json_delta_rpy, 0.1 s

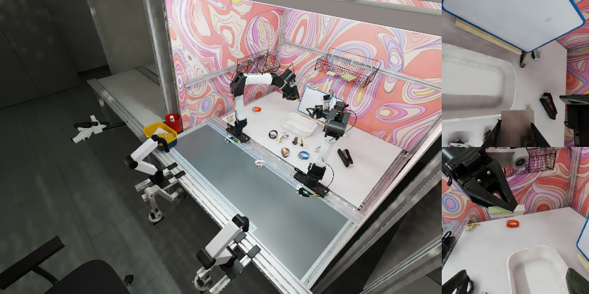R 350 -23 248, 13 99 -10, 98 -14 -14, 87. L 352 101 262, 61 -46 -64, 13 -74 66, 24. Camera -926 -566 1037, 49 56 -67, 75 -66 0

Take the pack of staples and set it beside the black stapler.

{"right": {"position": {"x": -0.1, "y": 3.0, "z": 0.0}, "rotation": {"roll": 0.3, "pitch": 0.0, "yaw": 0.3}}, "left": {"position": {"x": 0.1, "y": -2.1, "z": -1.0}, "rotation": {"roll": -0.2, "pitch": 0.1, "yaw": -0.5}, "grip": 0.21}}
